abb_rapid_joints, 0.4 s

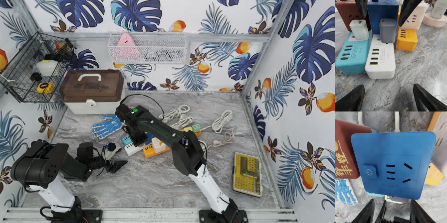R joints 50 137 129 -71 3 106, 333 83 89, 15 12 -98, -82 -54 -19, 56. L joints -4 100 14 47 49 29, 276 159 21, 46 -78 -42, -85 -52 5, 77. Camera -119 -61 878, 63 -1 -78, 0 -100 1
T_ROB_R: MoveAbsJ [50.1,136.7,129.3,-71.4,2.8,106.4], vmax, fine, tool0;
T_ROB_R: g_MoveTo 56.1;
T_ROB_L: MoveAbsJ [-3.7,99.9,13.7,47.0,48.9,28.9], vmax, fine, tool0;
T_ROB_L: g_MoveTo 76.6;

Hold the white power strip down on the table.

T_ROB_R: MoveAbsJ [49.5,139.6,130.9,-74.1,2.4,105.7], vmax, fine, tool0;
T_ROB_R: g_MoveTo 55.6;
T_ROB_L: MoveAbsJ [-7.7,103.8,15.4,54.9,44.1,23.7], vmax, fine, tool0;
T_ROB_L: g_MoveTo 76.3;
